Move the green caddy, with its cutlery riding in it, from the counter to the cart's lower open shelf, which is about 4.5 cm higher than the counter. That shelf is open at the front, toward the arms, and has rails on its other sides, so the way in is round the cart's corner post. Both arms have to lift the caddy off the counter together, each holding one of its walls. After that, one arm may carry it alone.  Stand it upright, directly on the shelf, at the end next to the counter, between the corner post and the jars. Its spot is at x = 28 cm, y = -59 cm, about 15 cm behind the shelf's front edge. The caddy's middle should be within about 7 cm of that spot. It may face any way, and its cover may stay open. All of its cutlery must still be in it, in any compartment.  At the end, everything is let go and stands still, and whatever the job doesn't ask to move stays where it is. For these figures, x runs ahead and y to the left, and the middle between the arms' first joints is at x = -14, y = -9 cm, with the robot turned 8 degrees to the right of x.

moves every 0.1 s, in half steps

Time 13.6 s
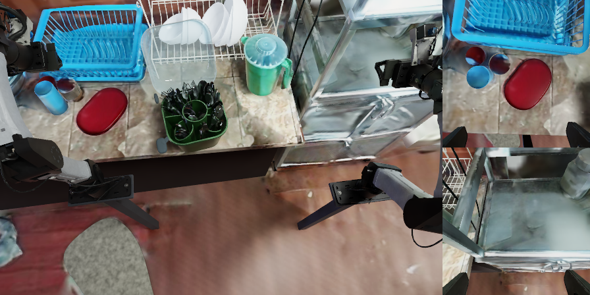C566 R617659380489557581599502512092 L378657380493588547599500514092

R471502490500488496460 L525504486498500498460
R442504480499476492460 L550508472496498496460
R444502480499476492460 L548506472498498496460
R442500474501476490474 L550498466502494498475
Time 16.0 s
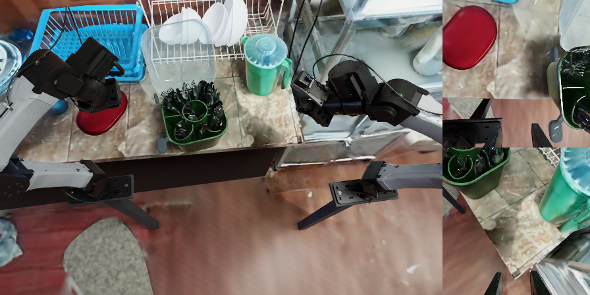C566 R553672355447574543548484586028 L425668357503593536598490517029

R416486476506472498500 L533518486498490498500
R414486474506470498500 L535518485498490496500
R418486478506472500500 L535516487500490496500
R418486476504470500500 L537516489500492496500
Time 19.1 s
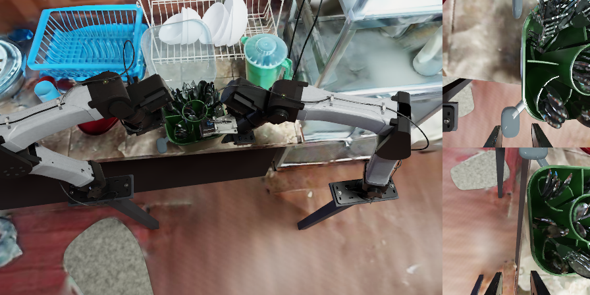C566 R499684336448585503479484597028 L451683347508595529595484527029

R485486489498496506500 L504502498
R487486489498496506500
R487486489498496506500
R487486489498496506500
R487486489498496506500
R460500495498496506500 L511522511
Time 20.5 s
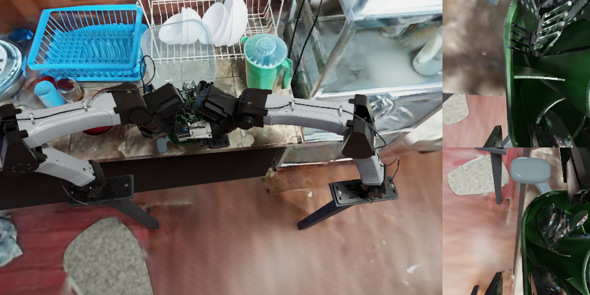C566 R481696339447585502478484596028 L457699352510595529595482525029

R486536523 L495526514
R490534523 L497524514
R498540522 L495524514
R507552519 L493520511
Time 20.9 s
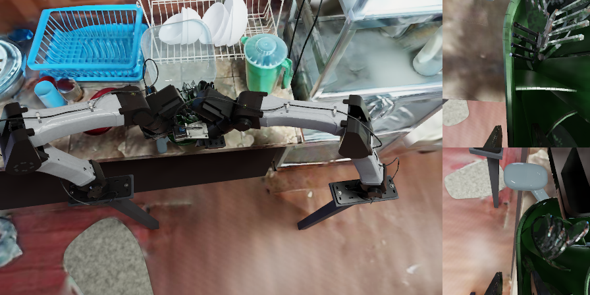C566 R478698340444583503478482596028 L457703353510595529595483525029

R509554517498502494500 L497518510
R509548517498502494500 L497516510
R511546515498502494500 L499516508
R509544515498502494500 L499518508
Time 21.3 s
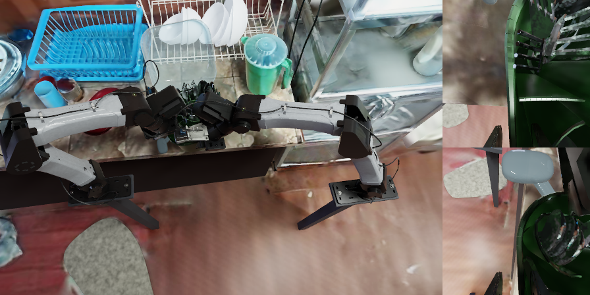C566 R478701340444583502478482596028 L457704354509595530595483525029

R509544515498502494500 L498518506
R509542515498502494500 L498518506
R511538515498502494500 L500514504
R511534515498502494500 L500510502
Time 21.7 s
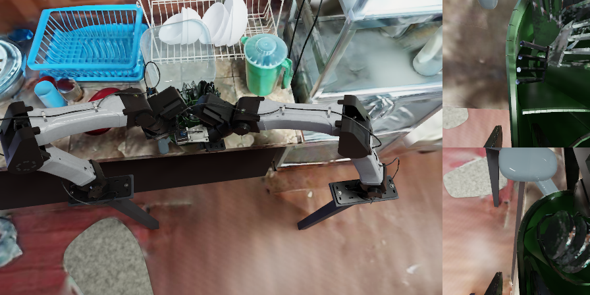C566 R478704340444583502478482596028 L457706355509595530595483525028

R509530515498502494500 L500508502
R509528515498502494500 L500508502
R509526513 L500508502
R509524513 L498508502
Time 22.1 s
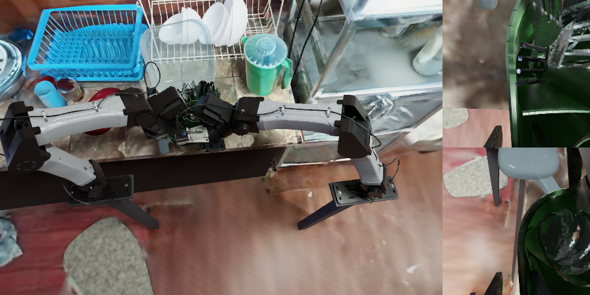C566 R479705340444583502478483596028 L457706355509595530595483525028

R509524513 L498506502
R509524515 L500506502
R509524515 L500506500
R509524513 L500506502
R509524515 L500506502
R509524515 L500506502
R509524515 L500506500
R509524513 L500506500
R509524513 L500504500
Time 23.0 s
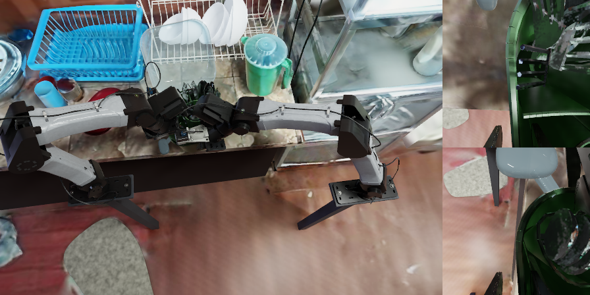C566 R479705341444583502478483596028 L457707355509595530595483525028

R507522512 L500504500
R507520510
R507518508
R507516508
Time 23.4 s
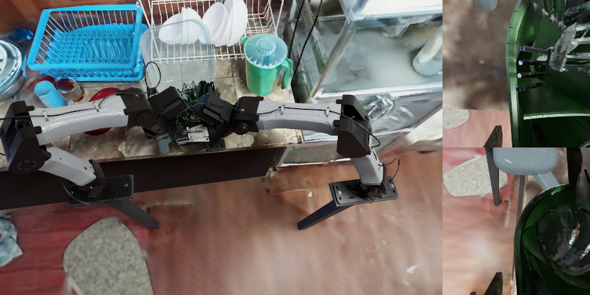C566 R479705341445583502478483596028 L457707355509595530595484525028

R507516508
R507516508
R507516508
R507516508
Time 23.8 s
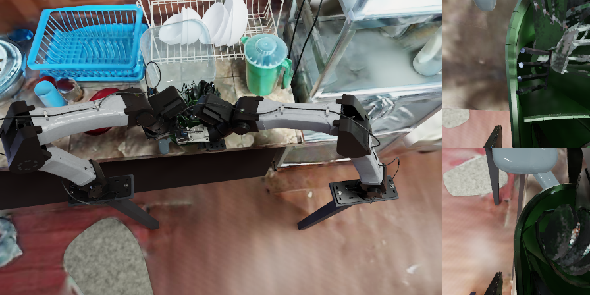C566 R479706341445583502478483596028 L457707355509595529596484524028

R505514508
R502510506
R502506502
hold
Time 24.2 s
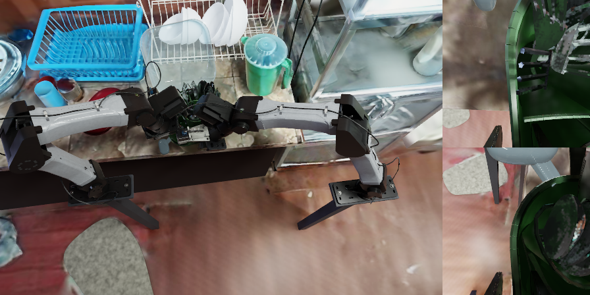C566 R480707342446584502478484596028 L457707355509595529596484524028

hold
R500500502500500500472 L500500500500500500472
R498498504500500500472 L498500500500500500472
R500498500500500500492 L496498502500498502492
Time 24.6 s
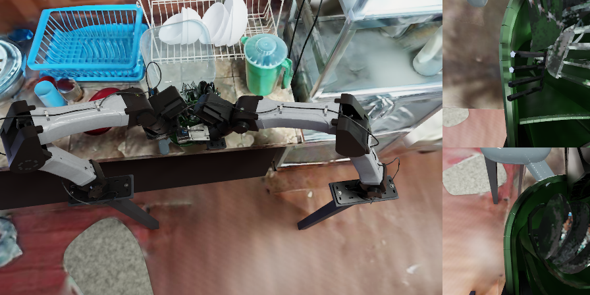C566 R479707343445584503479483596006 L458707355510596528596483524004

R500500498500498500495 L494498500
R500464498504500498495 L494470502506498502500
R500428498508500495495 L494442502510498499500
R498398494510500499495 L500412498512498497498
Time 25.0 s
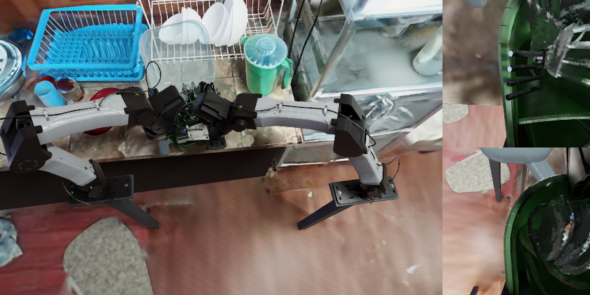C566 R480705341449586499477487596006 L458706353511596524595483525004

R495378492514500503495 L498386502518498497498
R500374496521504506495 L502378506526498498498
R502376498523504510495 L505378508528498496498
R506394498523506510495 L506394506530498496498
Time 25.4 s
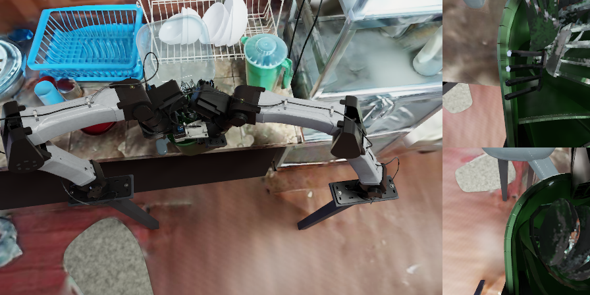C566 R480695337450587497475489596006 L458696349509597521596486526004

R510406495523506510495 L512406503530498494498
R510420499521506508495 L513424507530498494498
R509432507521506508495 L511434515528496494498
R505442516521504508495 L506444522528496494498
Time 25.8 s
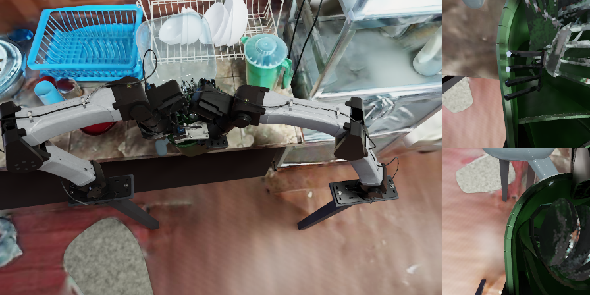C566 R481691335450587498476489596006 L459692346510597522596485525004

R505446518521504508495 L506446524528496494498
R505446518521504508495 L506446524528496494498
R505446518521504506495 L504446524528496496498
R505446518521504506495 L504446524528496496498
R505446518521504508495 L506446524528496494498
R505446518521504508495 L504446524528496494498
R505446518521504508495 L504446524528496494498
R505446518521504506495 L504446524528496496498
R505446518521504506495 L504446524528496496498
R505446518521504508495 L506446524528496494498
R500500500500500500495 L500500500500500500498
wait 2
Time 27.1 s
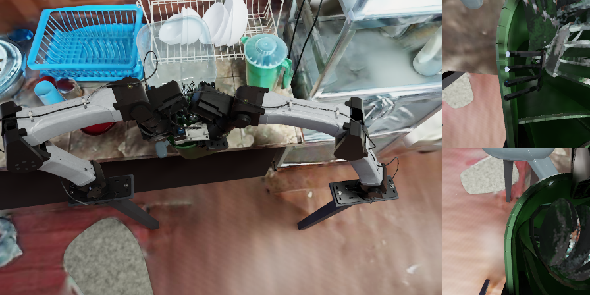C566 R481692333451587494476493597006 L459693345510598517596486525004

R498492504508500501495 L497490508508500501498
R499490510512500501495 L497486516512498501498
R499490512512500501495 L497486516512498501498
R499490512512500501495 L497486516512498501498
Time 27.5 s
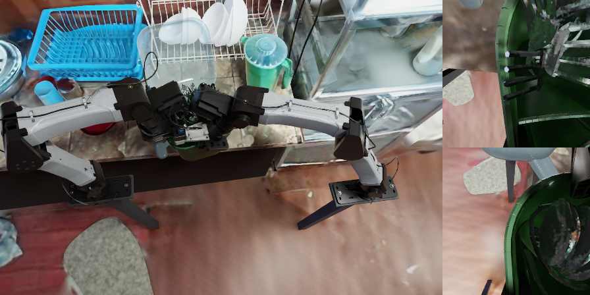C566 R481692333451587493476494597006 L459693344510598516596486525004

R499490510512500501495 L497486516512498501498
R499490510512500501495 L497486516512498501498
R494468504523508508495 L497454492512498497524
R494468504523508508495 L497454492512500497524
R497464512523508508495 L510456495512500493515
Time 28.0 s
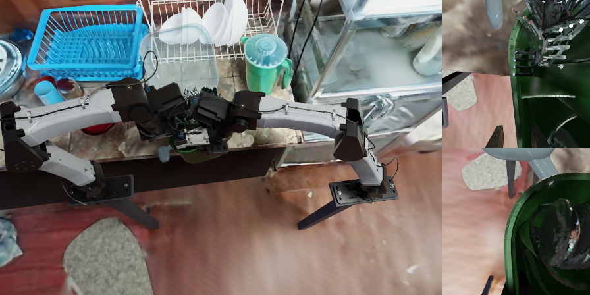C566 R482696332454589494477495597006 L458691344507598521596488524026

R487434517521506516495 L508472495503498490500
R480404522526504524495 L505480492497498490500
R480398522526502526495 L505484488495498490500
R478396522526502528495 L505484486493498490500
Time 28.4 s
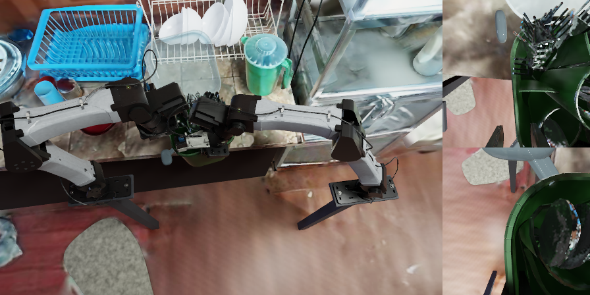C566 R484701331459591493478497597006 L458690345507597525596487524026

R478396522526502528495 L505484484493500490500
R480396522526502526495 L507484483493500490500
R480398522524502526495 L507484485493500490500
R478396522524502528495 L507484485493500490500
R478396522526502528495 L507484485493500490500
R480398522524502526495 L507484485493500490500
R480398522524502526495 L507484485493500490500
R480396522524502526495 L505486484493500490500
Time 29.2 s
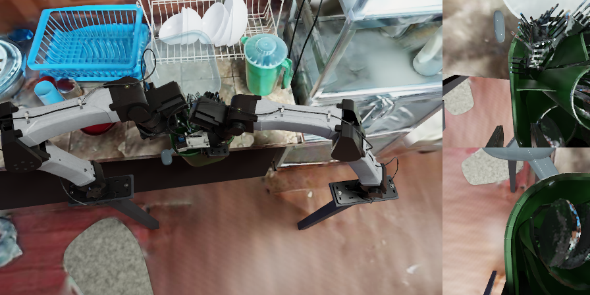C566 R484701331459591494478497597006 L459688345509597525596485524026

R478396522524502528495 L503490486494500494500
R478396522524502528495 L503496490496500496500
R479398520524502526495 L503500492
R479398520524502526495 L504500494
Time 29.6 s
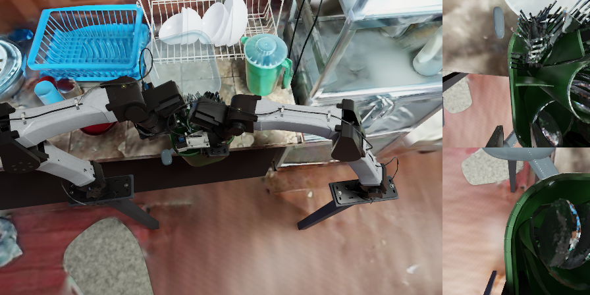C566 R484701331459591494478497597006 L459687344510597524596484525026

R480396522524502526495 L502502494
R480396522524502528495 L502500494
R478396522524502528495 L502502494
R479398520524502526495 L502502494
R479398520524502526495 L502502494
R479396520524502526495 L502502494
R480396522524502526495 L502502494
R478396522524502528495 L500500494
R478396522524502528495
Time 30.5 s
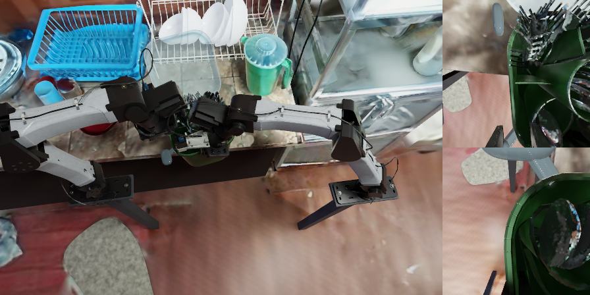C566 R484701331459591494478497598006 L459687344511597523596483525026

R479398520524502526495
R500500500500500500495 L500500500
hold
R498496500
R498494496
R498494496
R498494498
R498494498
R498494498
R498494498
R498494498
R498494500
R498494500
R498494500
R498494502
R498494502
R498494502
R498494502
R498494502
R498494502 L494516502487500491500
R498494502 L488534505476498480500
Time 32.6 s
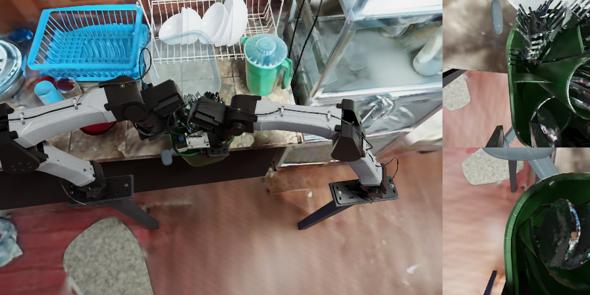C566 R484701331459591493478497597006 L459687344515597521595480526026

R498496502 L492552499470498478500
R498494502 L501566486467502482500
R498494502 L506554479473506490500
R498496502 L503550482482504497500
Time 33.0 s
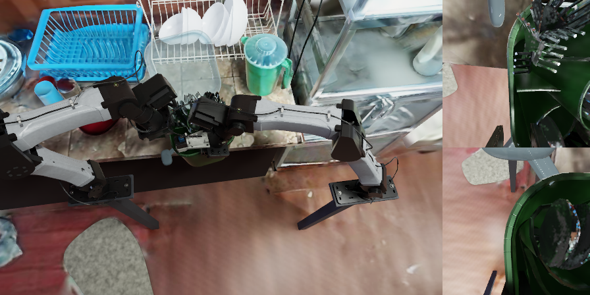C566 R484701331459591493478497597006 L460693344525596509592473530026

R498494502 L505548490490504501500
R498496502 L502550496492502503500
R498494502 L498546496494500504500
R498494502 L496546496494500506500
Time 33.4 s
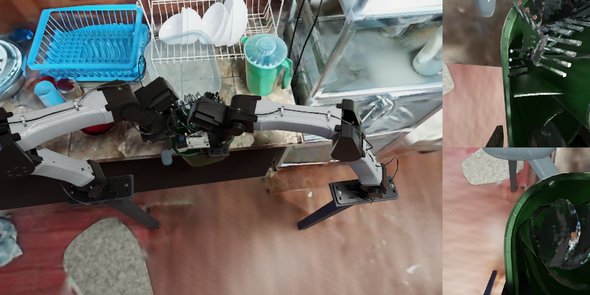C566 R484701331459591493478497597006 L461697344528596508591471529026

R498494502 L496546498494500506500
R498494502 L496546498495500508500
R498494502 L496546498495500508500
R498496502 L496548498495500508500
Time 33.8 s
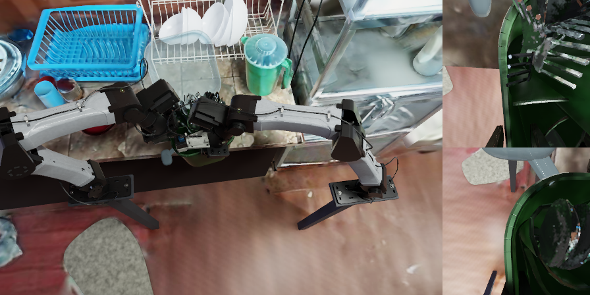C566 R484701331459591493478497597006 L462699344528596508591471529026

R498496502 L496546496495500508500
R498494502 L494540494495500508500
R498494502 L492536495495500508500
R498494502 L492534495495500508500
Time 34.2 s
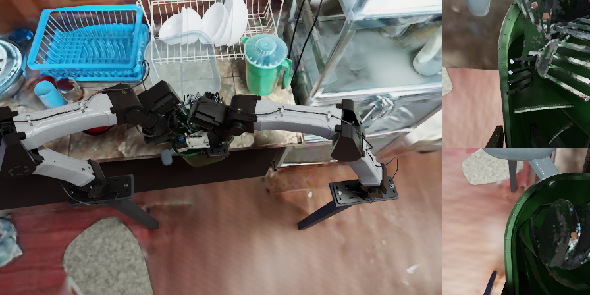C566 R484701331459591493478497597006 L462701344528596508591471529026

R498496502 L494532494495500508500
R498494502 L494532494495500508500
R498496502 L494532494495500508500
R498496502 L494532496495500508500
R498496502 L492530497495500508500
R498494502 L494530496495500508500
R498496502 L494530494495500508500
R498496502 L494530494495500508500
R498496502 L494530494494500506500
R498496502 L494530496495500508500
R498496502 L494530494495500508500
R498496502 L492536495495500508500
R498496502 L489540493494500506500
R498496502 L487546493494500506500
R498496502 L485546491495500508500
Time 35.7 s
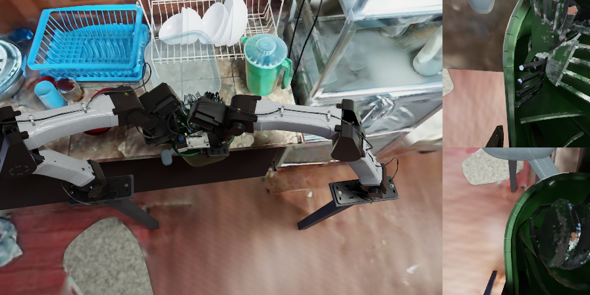C566 R484701331459591493478497597006 L462703344527596507591472529026

R498496502 L487536493494500506500
R498496502 L492530495496500506500
R498496502 L492526495496500506500
R498496502 L492526495496500506500
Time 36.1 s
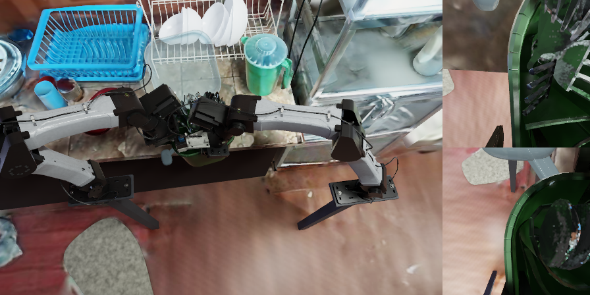C566 R484701331459591493478497597006 L462704344527596507592472529026

R498496502 L492526495496500506500
R500496502 L492526495496500506500
R498496502 L492526495496500506500
R500496502 L492526495496500506500
R500496502 L492522497496500504500
R500496500 L496516498
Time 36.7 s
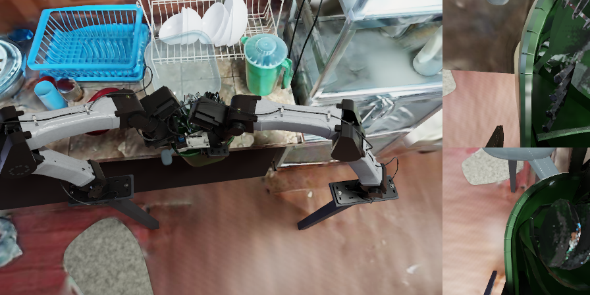C566 R484701331459591493478497598006 L461706343526596506592474529026

L498510498
L500508498
R500496502 L498508498
R500496502 L498508498
R500496502 L500506498
R500496502 L500506498
R500496502 L500506500
R500496500 L500506500
R500496500 L500506498
R500496502 L500506498
R500496502 L500506500
R500496502 L504500502498500504474
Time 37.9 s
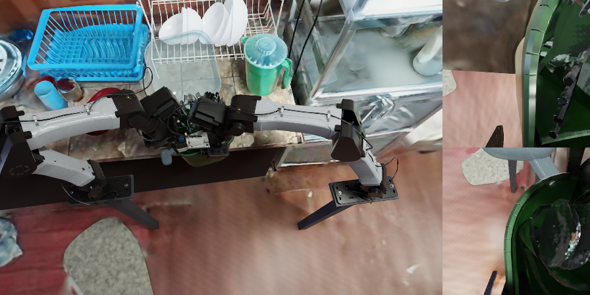C566 R484701331458591493478497598006 L460707343526596506592474529026

R500496500 L510492501496500506474
R502496500 L502496502497500508493
R502496500 L504492506498494504500
R502472500502502500495 L504470506502494502500
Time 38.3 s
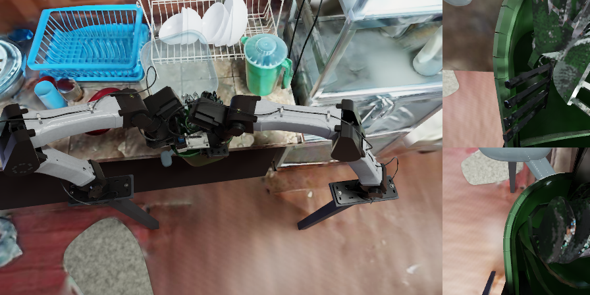C566 R483701331458591494477496597006 L462707343524597505593476527004

R502450500504502502495 L504450506504494502500
R500422498508502503495 L505422508508494501497
R502404498512504505495 L507404510516494501497
R502402496516504505495 L507400508518494501497
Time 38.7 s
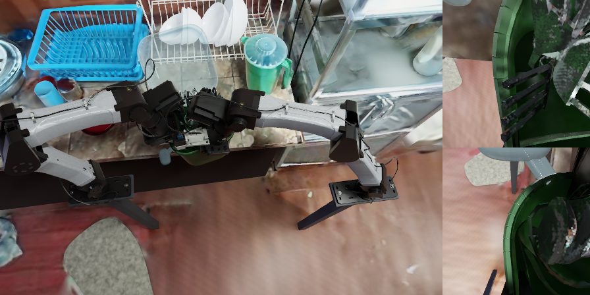C566 R484692330458591493477496597006 L462697341522597504593478528004

R500406494517504507495 L505404508520494501497
R498420494515504507495 L502418506518494501497
R497432492512504505495 L504430506516494499497
R498450498510504505495 L505450510514494499497
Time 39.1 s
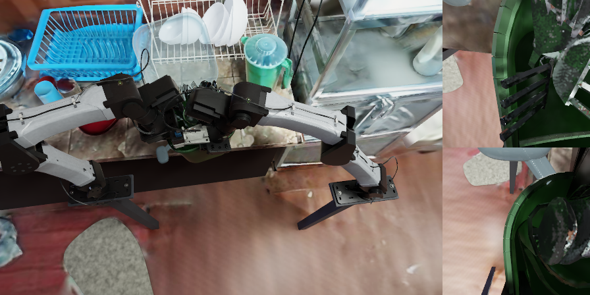C566 R484683327458591496477493597006 L462687339521597506594478527004

R494466502511504507495 L503468514514494499497
R496476506508502505495 L503478518512494499497
R498478506508502505495 L503478516512494499497
R496476506508502505495 L501478516512496499497
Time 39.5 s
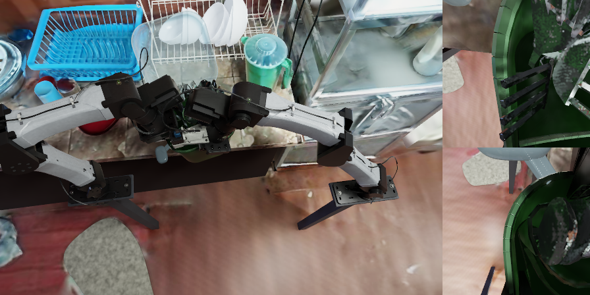C566 R484682327459591497477493597006 L462687339521598507594478527004

R498478506508502505495 L503478516512496499497
R496476506509502507495 L503478516512496499497
R498476506508502505495 L503478516510494499497
R500478506508502505495 L503478516510494499497
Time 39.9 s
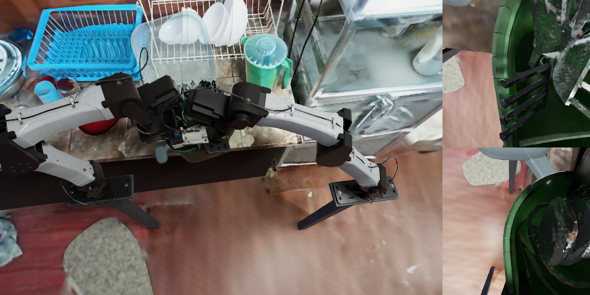C566 R484682327459591497477493597006 L462687339520598507594479527004

R500474506508502505495 L505478516510496497497
R500476506508502505495 L505478516512496497497
R500476506508502505495 L505478516510496497497
R500476506508502505495 L503478516510496497497
R498462506515508511495 L499450508512496495523
R495446508523514516495 L492420501511496491523
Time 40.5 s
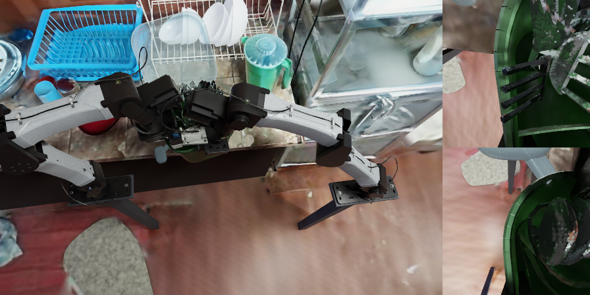C566 R483684327460591498478492597006 L461685339520598508594479527018

R499438508523516518495 L496414500511496487515
R504416496524520522495 L494410494510496477500
R507402489524522526495 L489404489510496471500
R513386491524522528495 L489412489508496471500
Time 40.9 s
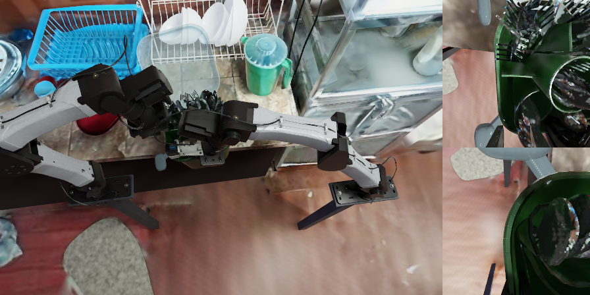C566 R482692323464593504484489598007 L460673338528595512591470527025

R517376481524530532495 L483416491508498467500
R518372477529536534495 L477424492508498467500
R526378470531546534495 L468428498509498465500
R531386464531550534495 L460432507511498465500
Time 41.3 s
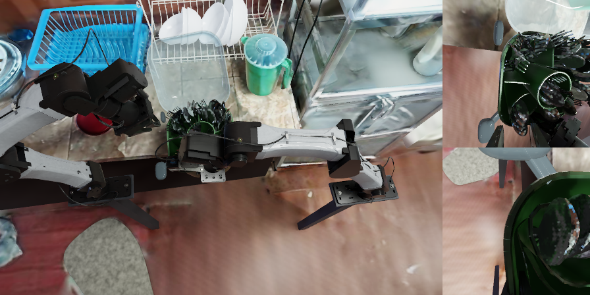C566 R484691313463592514496483598007 L455663337542589517585455527025

R536394465529556534495 L447446520516498469500
R538400473529560534495 L438464525518500475500
R545402485528562532495 L457484515513504487500
R554406496528564530495 L482494503508508495500
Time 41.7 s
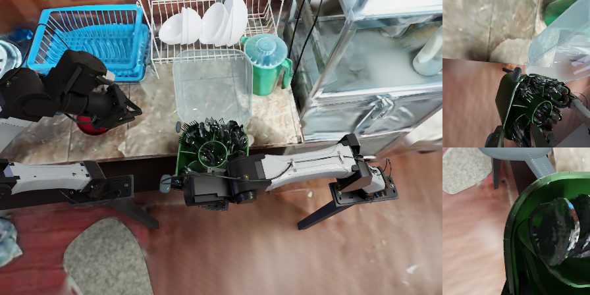C566 R488692300465590526516479596007 L446657340553581526577441525025

R559412510528564528495 L500502498502510500500
R558416520528564530495 L502504500
R563420533526562526495
R565426543524558524495
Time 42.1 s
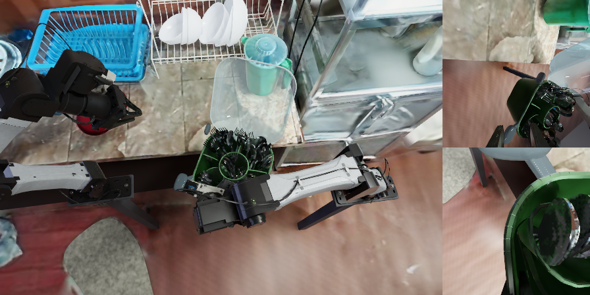C566 R497692295473589536542477588007 L447657340554581525578441523025

R577430558522556520495
R583430570520554521494
R592426579519548519495
R595424587519544519494
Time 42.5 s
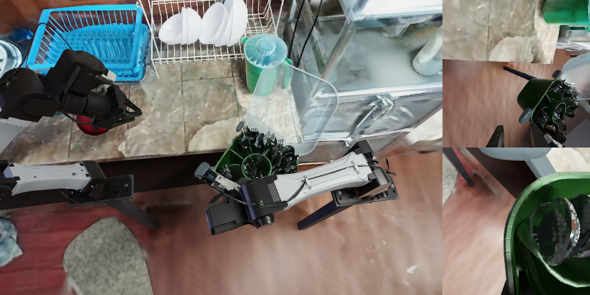C566 R506694298482590540561478576007 L447657340554581524578441522025

R578426578519534517495
R574434585519530515494
R579444588519528513495
R587450592517526509494
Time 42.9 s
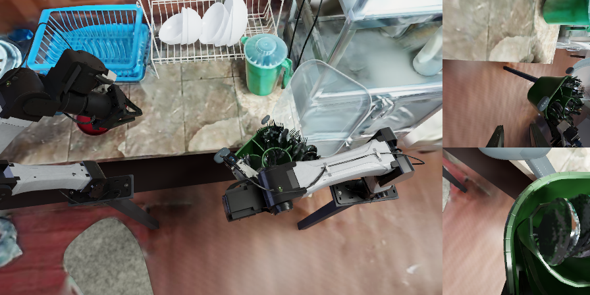C566 R519691305486590542575482564007 L447657340554581524578441522025

R591450591517524509494
R593450587515520509494
R594456581515518507494
R596460577512512505494
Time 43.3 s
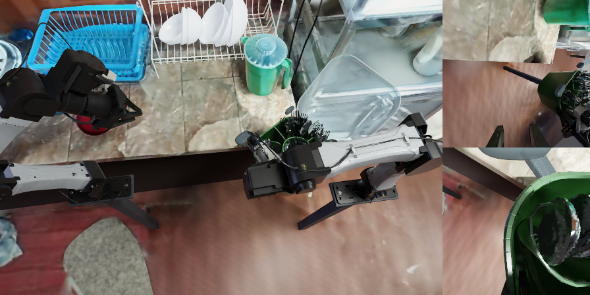C566 R531689315487590542583487555007 L447657340554581524578441522025

R596464575512510505494
R593468569512506503494
R597470567512500501495
R597472565512496499494
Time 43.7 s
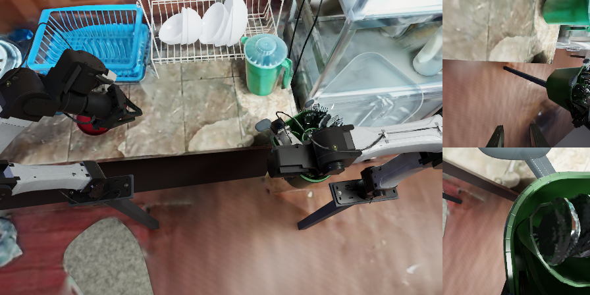C566 R544687322484590540587494550007 L447657340554581524578441522025

R595474561512492497494
R595476561512488497494
R595478559512484495494
R592480553512482493494
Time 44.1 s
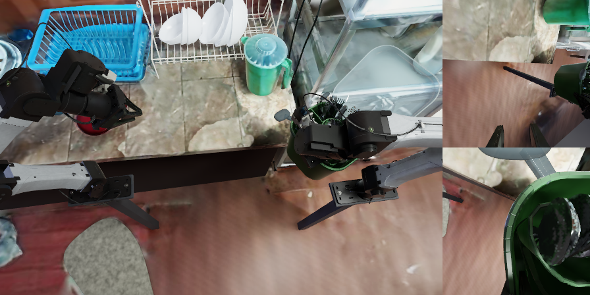C566 R555685328480591537586498551007 L447657340554581524578441522025

R592480553512476495494
R592480553510474495494
R584482546512472493494
R576478545512468495494
